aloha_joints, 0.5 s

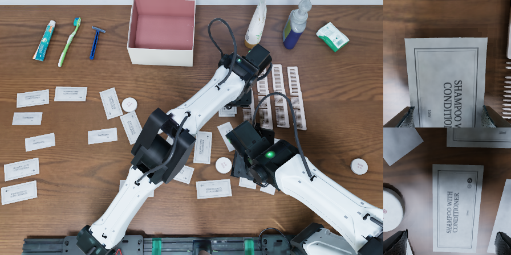R joints 37 79 43 -47 8 47, 204 -129 59, 18 -3 -98, -20 -98 0, 62. L joints -42 146 130 -65 -7 -40, 411 -81 31, 20 1 -98, -1 -100 -1, 46. Camera 30 35 891, 32 -1 -95, 0 -100 1
[-0.734, 2.543, 2.263, -1.142, -0.127, -0.693, 0.50, 0.645, 1.373, 0.759, -0.819, 0.131, 0.817, 0.66]

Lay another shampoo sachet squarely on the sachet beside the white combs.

[-0.731, 2.549, 2.246, -1.136, -0.120, -0.690, 0.44, 0.645, 1.373, 0.759, -0.819, 0.131, 0.817, 0.67]
